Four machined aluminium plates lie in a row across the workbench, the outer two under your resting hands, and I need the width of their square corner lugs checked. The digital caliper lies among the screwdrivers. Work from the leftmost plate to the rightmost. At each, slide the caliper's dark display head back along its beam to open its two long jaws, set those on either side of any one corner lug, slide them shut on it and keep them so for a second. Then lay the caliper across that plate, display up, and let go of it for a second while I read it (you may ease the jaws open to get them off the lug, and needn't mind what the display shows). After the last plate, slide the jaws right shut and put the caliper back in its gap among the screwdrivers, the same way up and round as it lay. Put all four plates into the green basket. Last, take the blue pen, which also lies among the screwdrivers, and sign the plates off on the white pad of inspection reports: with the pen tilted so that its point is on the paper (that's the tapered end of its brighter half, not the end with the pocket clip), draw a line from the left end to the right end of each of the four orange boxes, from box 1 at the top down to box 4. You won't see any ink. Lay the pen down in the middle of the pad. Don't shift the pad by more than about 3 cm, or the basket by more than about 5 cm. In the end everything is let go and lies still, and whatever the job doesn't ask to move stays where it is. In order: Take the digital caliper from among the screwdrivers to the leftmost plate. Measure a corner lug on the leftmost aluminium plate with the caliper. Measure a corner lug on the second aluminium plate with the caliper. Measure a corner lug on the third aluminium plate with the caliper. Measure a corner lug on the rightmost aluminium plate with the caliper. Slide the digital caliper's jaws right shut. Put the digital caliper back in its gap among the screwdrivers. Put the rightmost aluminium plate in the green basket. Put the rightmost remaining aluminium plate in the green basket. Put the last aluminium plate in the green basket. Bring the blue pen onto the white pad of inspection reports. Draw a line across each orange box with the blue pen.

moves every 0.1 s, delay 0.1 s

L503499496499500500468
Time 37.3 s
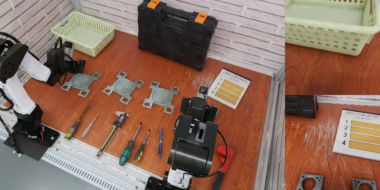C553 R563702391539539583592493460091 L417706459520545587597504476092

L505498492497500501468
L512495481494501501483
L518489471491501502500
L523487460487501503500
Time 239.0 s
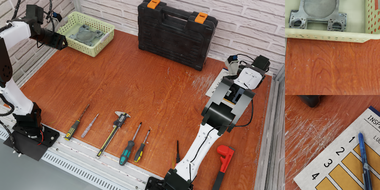C553 R591702416485577562598504519033 L403684463526579555591500458065

R491472471504516495500
R491472470504516495500
R493476474503515495500
R494481478503514496500
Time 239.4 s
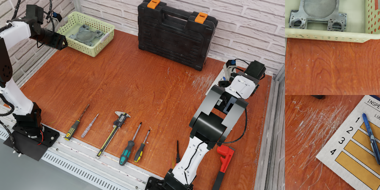C553 R584695403495577564600503505033 L403684463526579555591500458065

R498487487502511496500
R501492492501508497500
R506496499501506497500
R508498502501504497500
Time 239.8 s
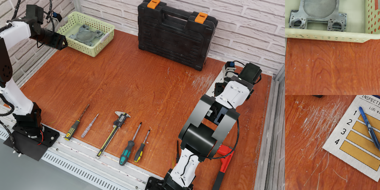C553 R581690396501576564600502496033 L403684463526579555591500458065

R508499503501503497500
R508498504502502497500
R508498504502501497500
R507498504502501496500
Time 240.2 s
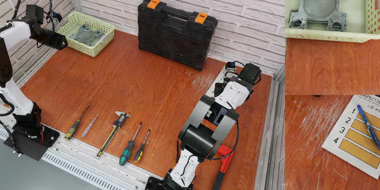C553 R581691396502577564600502494033 L403684463526579555591500458065

R507498504501501497500
R505499502
R503500501
R502500501
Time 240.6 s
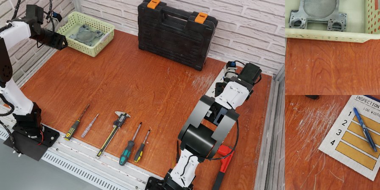C553 R582690397505576565600500493033 L403684463526579555591500458065

hold
hold
hold
hold
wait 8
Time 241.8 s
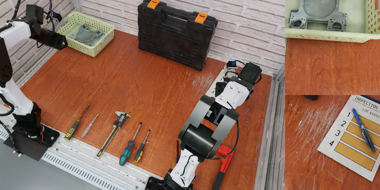C553 R583690397505576565600499493033 L403684463526579555591500458065

hold
hold
hold
hold
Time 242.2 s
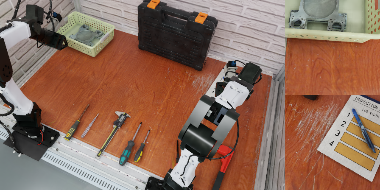C553 R583690397505576565600499493033 L403684463526579555591500458065

done
